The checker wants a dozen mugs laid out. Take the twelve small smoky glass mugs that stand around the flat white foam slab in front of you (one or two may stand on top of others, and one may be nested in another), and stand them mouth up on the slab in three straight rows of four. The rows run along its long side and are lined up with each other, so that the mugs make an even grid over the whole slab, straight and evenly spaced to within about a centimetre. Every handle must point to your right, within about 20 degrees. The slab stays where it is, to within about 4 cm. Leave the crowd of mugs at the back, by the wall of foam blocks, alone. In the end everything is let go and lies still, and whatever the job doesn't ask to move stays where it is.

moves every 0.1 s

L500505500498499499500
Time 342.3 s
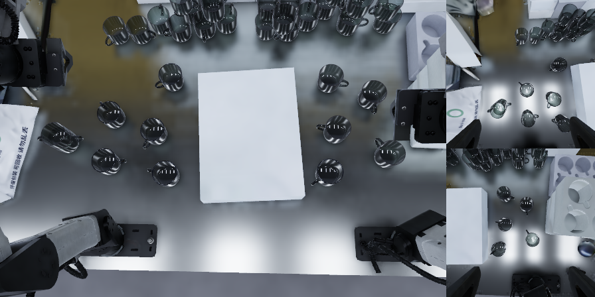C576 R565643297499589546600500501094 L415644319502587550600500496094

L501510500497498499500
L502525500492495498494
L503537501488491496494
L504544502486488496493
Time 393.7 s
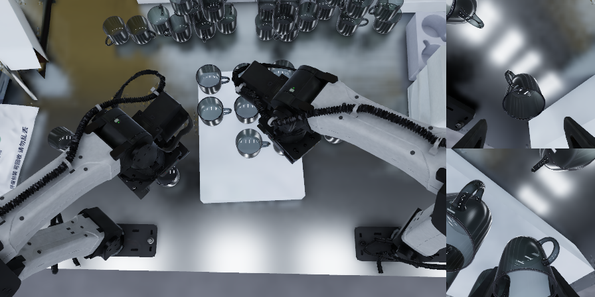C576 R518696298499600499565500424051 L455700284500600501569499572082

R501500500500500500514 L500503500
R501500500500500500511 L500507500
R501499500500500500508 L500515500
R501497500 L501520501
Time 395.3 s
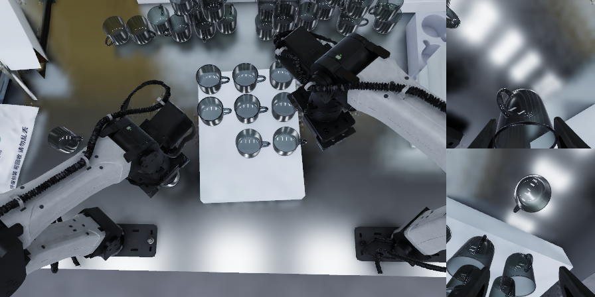C576 R534688305501600497547497412075 L455711284500600501570499572056

R548518513501517501508 L500498500499499500481
R536523515503513502505 L500494500500499500489
R521521514505507503500 L500484500500499500490
R511516513506504504500 L500474499500499500490
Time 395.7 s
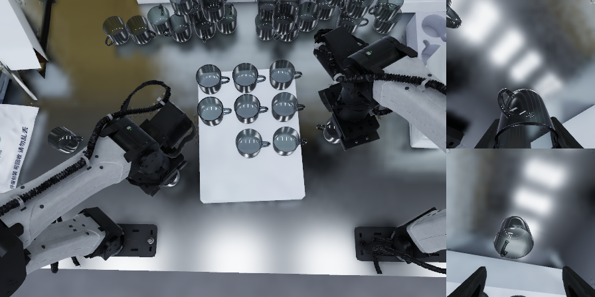C576 R547698307502600493532493406081 L455711284500600500570500572052

R503508512507501504500 L500459500
R500504510506500503500 L500447500
R500499508505499503500 L498450498
R501496507504499502500 L495459494
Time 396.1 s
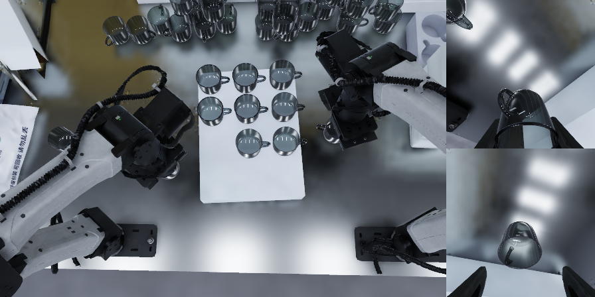C576 R547701308500600496531496405081 L457699286502600503569497572052

R502495505503499502500 L493475491497499502490
R502495504503499502500 L493483492498499502490
R502495503 L495487494
R503495503 L497488497
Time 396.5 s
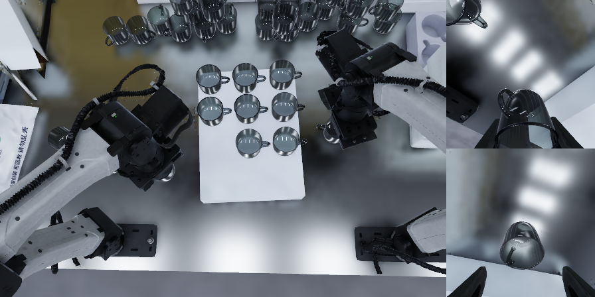C576 R547701309500600497532497405081 L455696284499600500570501572052

R502495502 L499488499
R501495502 L500488499
R500497501 L500490500
L499493499
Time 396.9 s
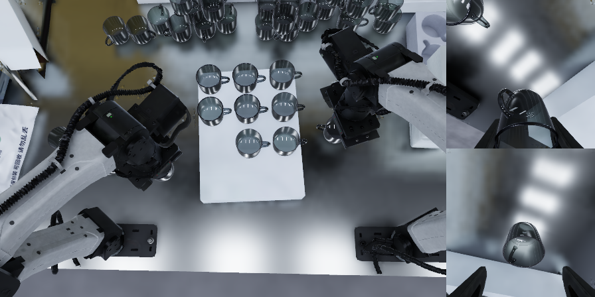C576 R547700310499600499532500405081 L455694284500600501569499572052

L499497499
hold
hold
hold
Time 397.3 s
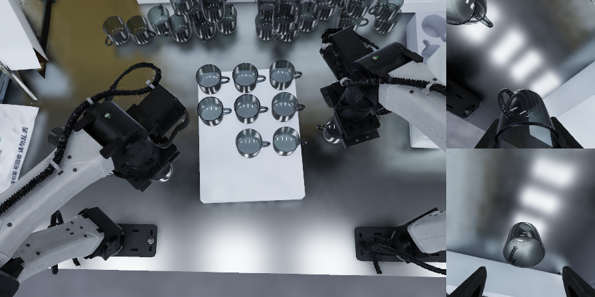C576 R547700310499600499533500405081 L455693284500600500569500573052

hold
R500503499 L504494501500506500490
R500507499 L507488500500513500490
R500514500 L516475498500530500490
R499520501 L522468496499544502490
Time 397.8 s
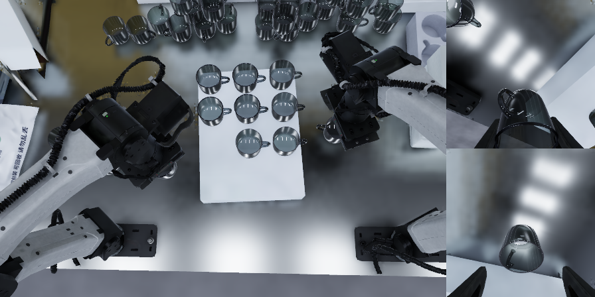C576 R548702309499600499533499405081 L459687284503600503579496561052

R498523502 L528474494498559503490
R498525503 L530484492498568505490
R497522504 L529497490498573506490
R497520504 L531502492499576505490
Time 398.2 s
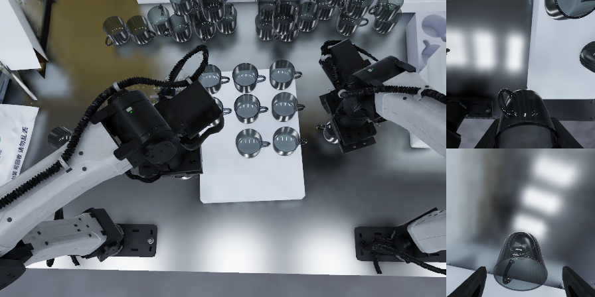C576 R548707309498600501533501405081 L470679282503600502600497500052

R498515503 L533505495499577504490
R498511502 L535505497500577503490
R499509501497500499495 L536505497500578502490
R500508499497500498495 L537505497500579502490
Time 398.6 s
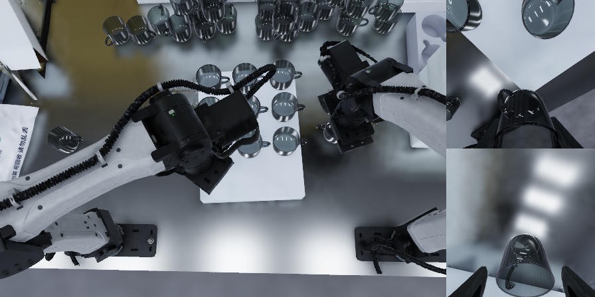C576 R547709310498600502533502405078 L480679281501600501573499432052

R500508499497500498490 L538506497500579501490
R500507499497500498492 L539507497501580502490
R499506499497500499477 L537513497501579502490
R499503500499500500480 L537517498501578501490
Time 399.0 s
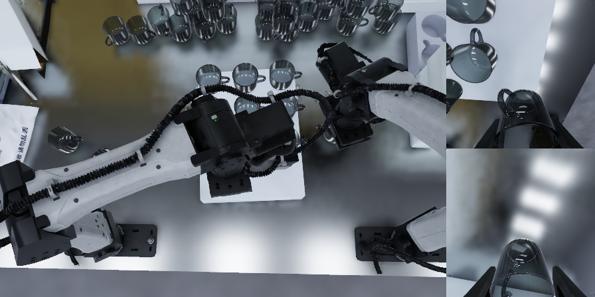C576 R548711309499600498533499405056 L492680279501600500506500400052

R499496501500500500481 L532526500501566501490
R499492502501500500490 L530532502501556500490
R499482502501500500491 L523535503501538499490
R499472501500500500491 L517537504501525498490
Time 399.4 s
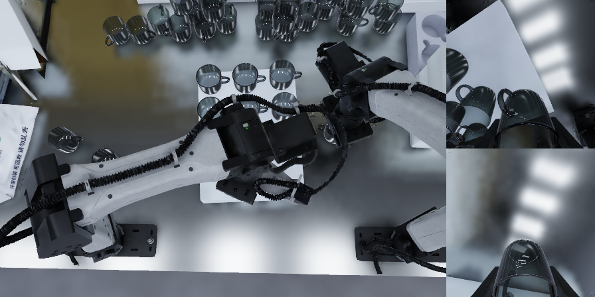C576 R547710310499600499533499405051 L498686279500600500458500409052

R499458501 L510536504500514499490
R501448497 L507535504500508500490
R502451494 L507528504500505500490
R504457490 L506525503500504500490
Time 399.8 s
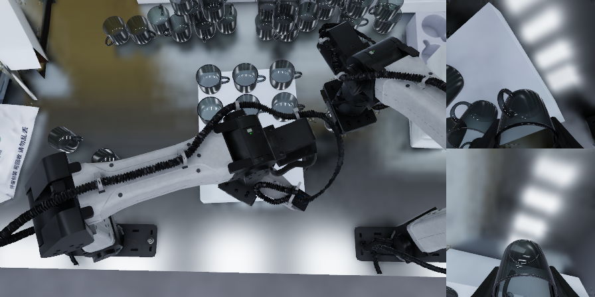C576 R546698312498600500533501405051 L499691279501600500451501413052

R505472488 L504521503500503501490
R505482489 L503519502
R504487491 L502518502
R503487494 L501518502
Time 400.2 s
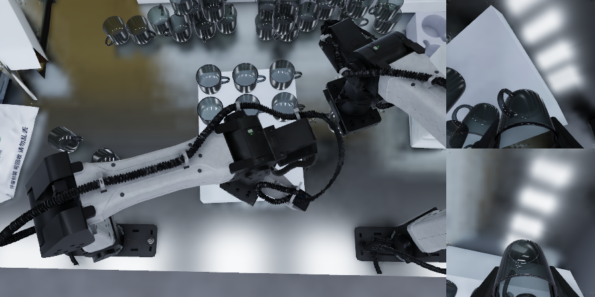C576 R547696310500600497533498405051 L500692279502600500451501413052

R502487496 L501517502499502502490
R501487496 L501517502
R501488497 L500515501
R501492498 L500509501
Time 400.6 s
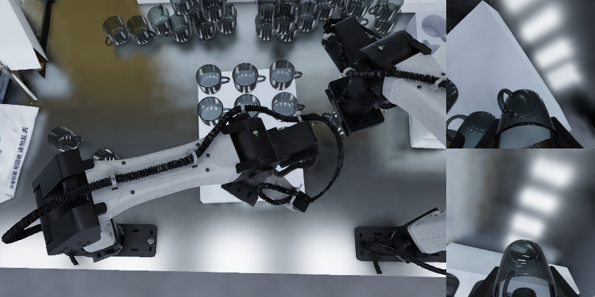C576 R547693310499600498533499405051 L500696279500600500449500414052

R501497499 L501503501
hold
hold
hold
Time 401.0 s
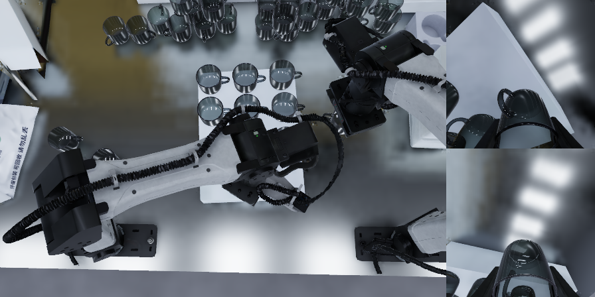C576 R547692309499600498533498405051 L501697279501600500448500414052

hold
hold
L499500500500500500514
L499500500500500500511
R498494499501493501490 L499497500500500500508
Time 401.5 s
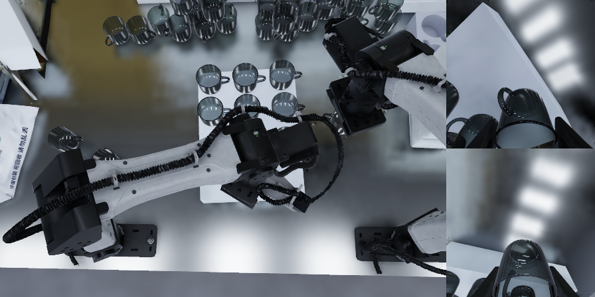C576 R547692309499600498533498406051 L501697279501600500448500414063

R496488497501487501490 L499494500
R492471492501470501490 L499486500
R489457486500455500490 L499477500
R485454478500439500490 L492466501500498500500
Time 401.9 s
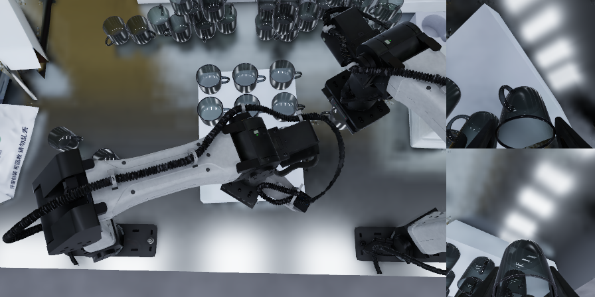C576 R544683309498600501557502418051 L501694280501600500448500414063

R485460472499429499490 L485459503500497500500
R488477468497424497490 L461465508500493501500
R488489469497422496490 L442469513500489500500
R486497472498421497490 L424476516501485499505
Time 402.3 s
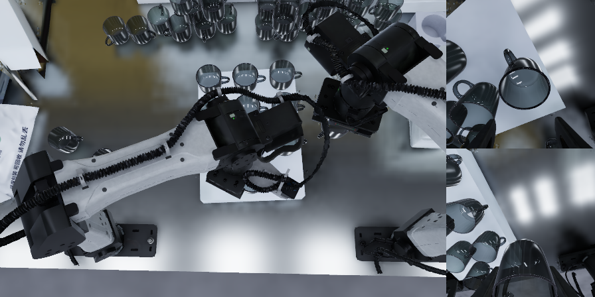C576 R539675301500600499597500476051 L491687284501600500456501410063

R485499474499420498490 L415484514500484500505
R484499477500420500490 L415491514500485501508
R484499477500420500490 L417493514500486501505
R484501477500419500490 L418496514500487501508
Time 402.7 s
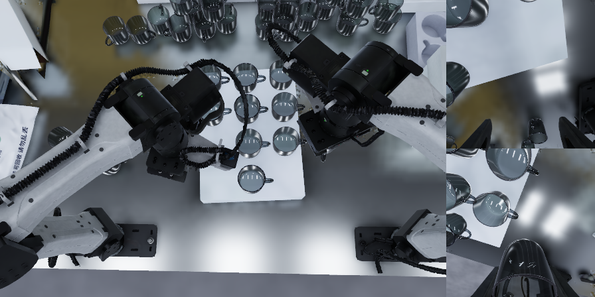C576 R533675293501600499586499551051 L464685291502600501477501403072

R484502477500419500490 L418498512500488501506
R484507478500419500490 L418504511499489501508
R484512478500420500490 L420509510499490502506
R484522478500420500490 L422513510499491501500
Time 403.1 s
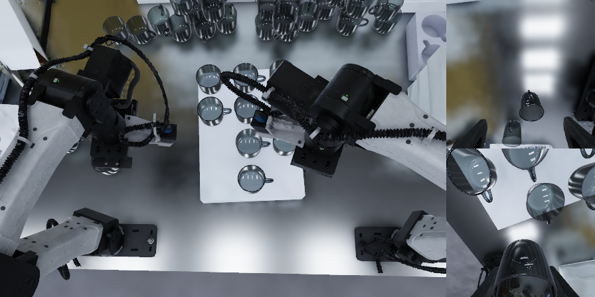C576 R528676286503600499525500597051 L436688296500600499500499400081

R483530480501421501490 L424514512501493501500
R482535485501432503490 L425514517503493500500
R482536490502442504490 L426515521503494501500
R482535497502460505490 L430517522502494501500
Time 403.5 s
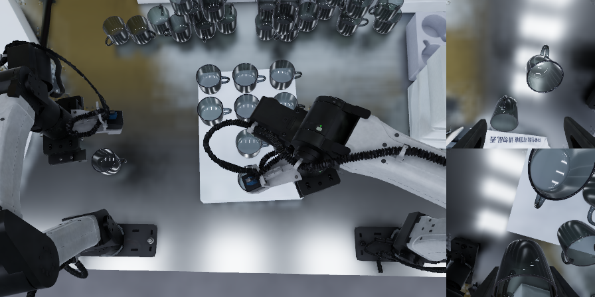C576 R525685280504600499462502592051 L410694299501600497518497402082

R482534500502474504490 L434516523503494501500
R482530503502486504490 L449510523505497502500
R483529502502492502490 L461506522506499503500
R486526501501495501490 L479501516506501503500
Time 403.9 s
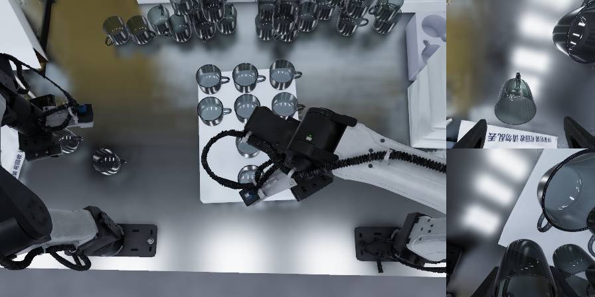C576 R522691280501600501449499586051 L395701303502600497525496403082

R489522500501496500490 L488498511505502503500
R493517500500497500490 L492495508504501502500
R496515500 L495495506503500502500
R497514499 L496495504
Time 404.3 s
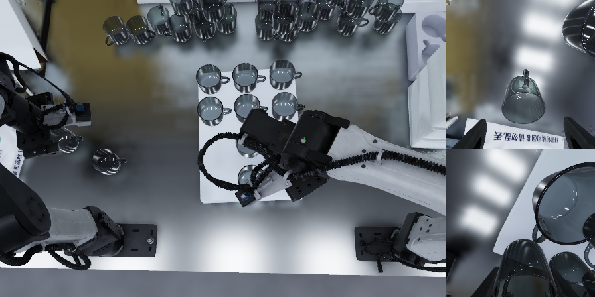C576 R520693280499600502448498585051 L394701304501600499523499403082

R498514498 L496495503
R499514498 L496495503
R499514498 L497495503
R499511498 L497495503
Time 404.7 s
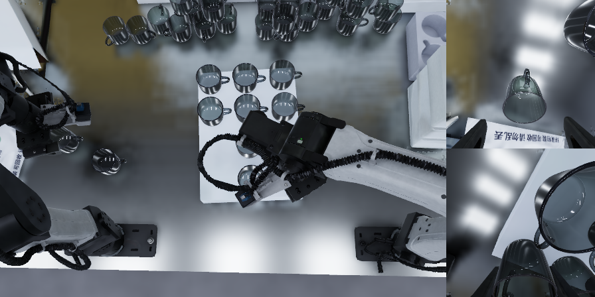C576 R520695280501600501447499585051 L393701304501600500524499403082

R498506499 L497495503
R498502500 L498495502
L498497501
hold
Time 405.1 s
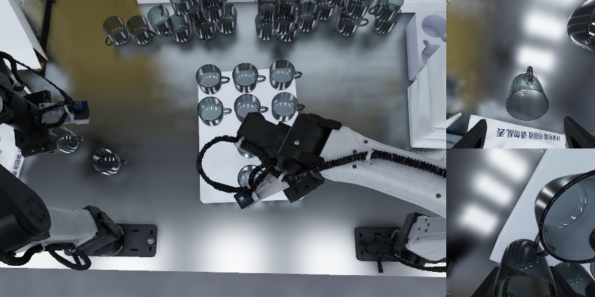C576 R519696280500600501446499584051 L393701305500600501524500403082

hold
hold
hold
R501500500500500499514 L500502498
R501501500500500499512 L500506496500499500500
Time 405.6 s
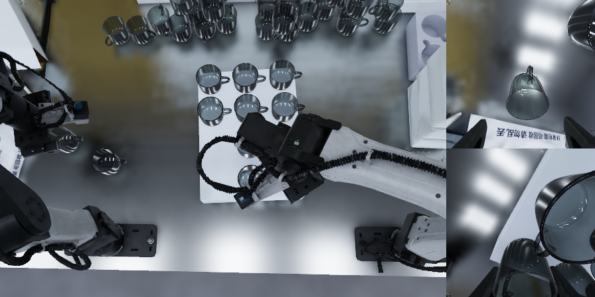C576 R519696280500600501446499584058 L392701305500600501524501403082

R501499500500500500508 L500514496
R501497500 L501522496
R501492500 L502529495
R501488500 L502531496
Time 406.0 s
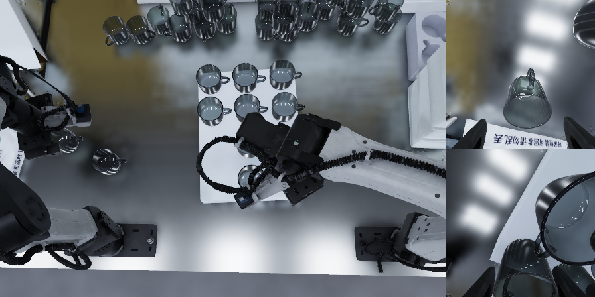C576 R519696280500600501446499584062 L392704305499600502525502403082

R501481500 L501527498
R501474500 L501524498
R505466503501503501500 L502519497
R511462504501505500500 L503515495
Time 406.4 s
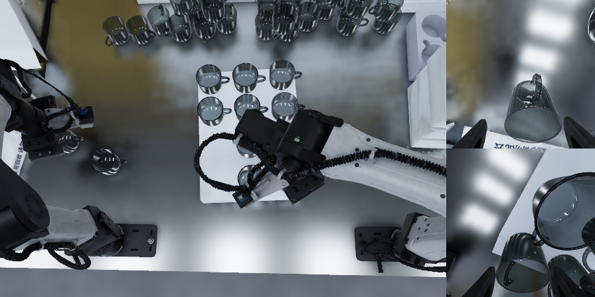C576 R519692280501600501446500584062 L392708306498600504525504403082

R525456509500511500500 L503513494497500498494
R535450514501516501500 L504513493496500498494
R548449520501523501506 L504513492496500498490
R555453520501527500506 L504513493496500498493
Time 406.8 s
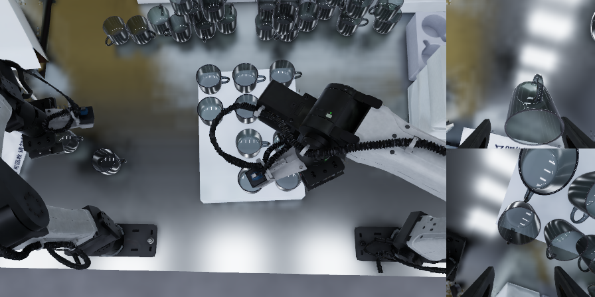C576 R528681286500600502459499591066 L392709305499600503525503403072

R560464520500529499507 L504511493497500498477
R561473519500530499500 L502506496498500499480
R559481519500529499505 L501499499499500500481
R557485518501529500500 L500494500500500500490
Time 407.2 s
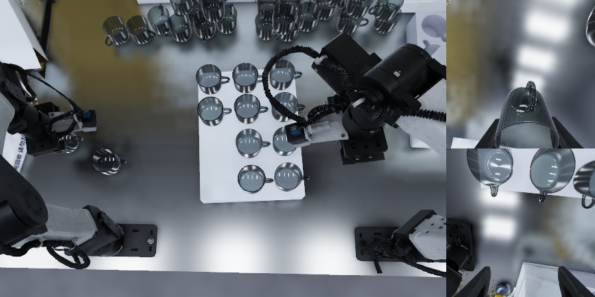C576 R545675295501600501490500599073 L392711304500600501525501403051

R549489515501525500500 L500484500500500500491
R543491511501521500500 L500474500500500500491
R531492505500514500500 L501459500
R523493501500509500500 L500447500
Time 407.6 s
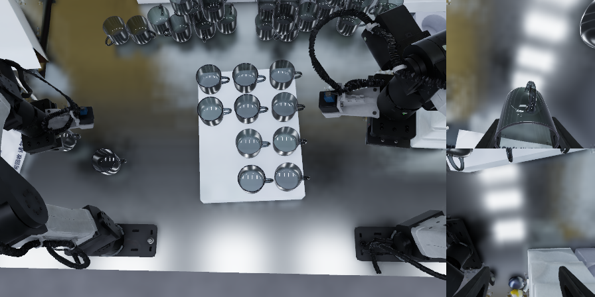C576 R557674301501600500512499599073 L392706305500600500525500403051

R514493497501505500500 L502448497
R509493496 L504454494
R506493495 L506470491
R506493495 L505480491
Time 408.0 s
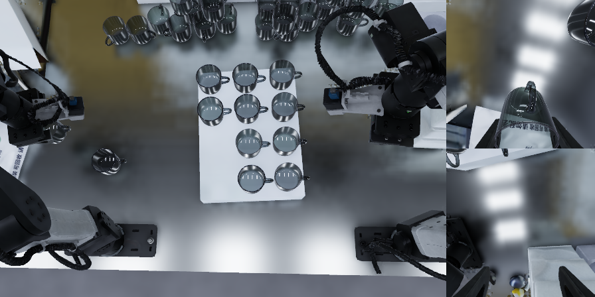C576 R558674301501600500514500599073 L392697305500600501525501403051

R506493495 L505485493
R506493495 L503485496
R506493495 L502485497
R505495497 L501485498
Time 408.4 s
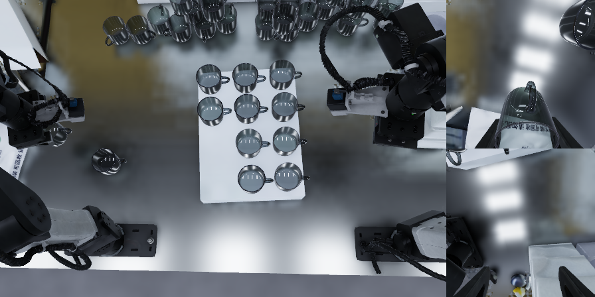C576 R560673300501600501515499599073 L392696304501600499525499403051

R503498499 L501487499
R501499500 L501491499
L501497499
hold
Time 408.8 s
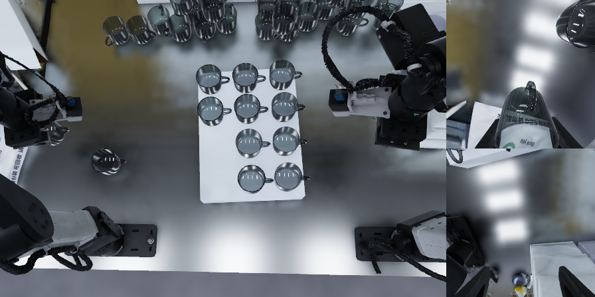C576 R560673299501600501516499599073 L393693304500600501525501403051

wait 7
L506496501
L513491500
L533491497
L551492494500501500490
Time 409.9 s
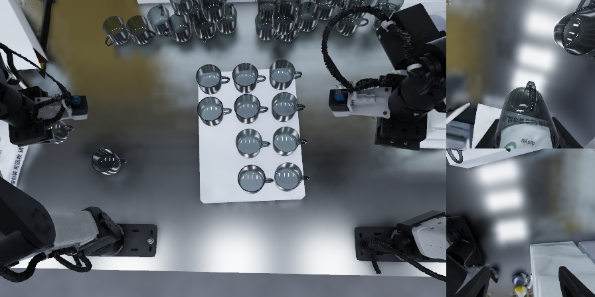C576 R560673299501600501516499599073 L398691305499600502522503403051

L567496490
L575504483497498498490
L576508481495496497490
L575509481495494498490
